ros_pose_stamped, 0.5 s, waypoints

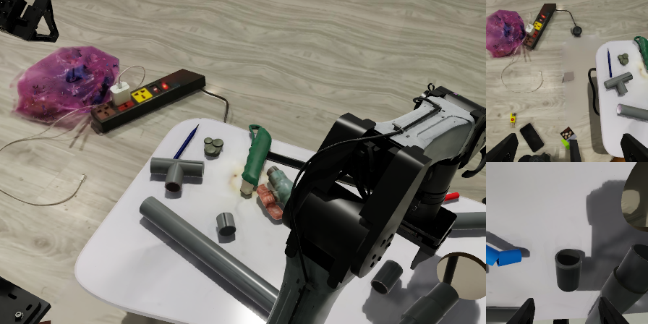R 328 -312 72, -17 4 -98, -18 -98 -1, 58. L 276 273 307, 50 -1 -87, 0 -100 2, 95. Camera -207 -337 817, 59 31 -75, 47 -88 0
right_pose: {position: {x: 0.3279, y: -0.3116, z: 0.0717}, orientation: {x: -0.992, y: 0.090, z: 0.089, w: 0.012}}
right_gripper: {position: 0.0581}
left_pose: {position: {x: 0.2758, y: 0.2727, z: 0.3074}, orientation: {x: 0.966, y: 0.002, z: 0.260, w: 0.008}}
left_gripper: {position: 0.0946}

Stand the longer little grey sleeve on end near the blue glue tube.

right_pose: {position: {x: 0.3179, y: -0.3118, z: 0.0178}, orientation: {x: -0.978, y: 0.093, z: 0.186, w: 0.020}}
right_gripper: {position: 0.0579}
